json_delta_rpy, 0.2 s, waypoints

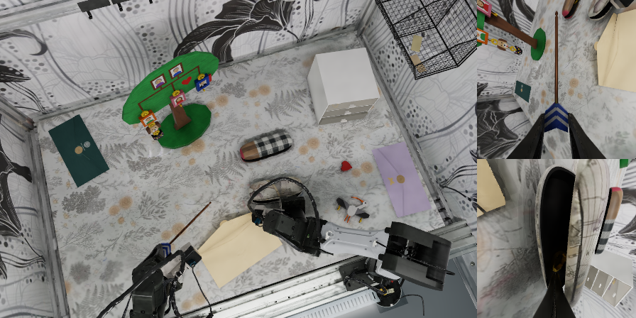R 265 -132 26, 71 -14 -70, 68 -12 72, 0. L 205 232 191, 67 -19 -71, -72 -38 -58, 31. Camera 116 69 1112, 27 -9 -96, -31 -95 0

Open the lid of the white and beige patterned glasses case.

{"right": {"position": {"x": -4.5, "y": -5.7, "z": -7.6}, "rotation": {"roll": -1.0, "pitch": 0.8, "yaw": 0.9}}, "left": {"position": {"x": 0.3, "y": -0.2, "z": 1.1}, "rotation": {"roll": 0.0, "pitch": 0.4, "yaw": -0.1}, "grip": 0.00}}
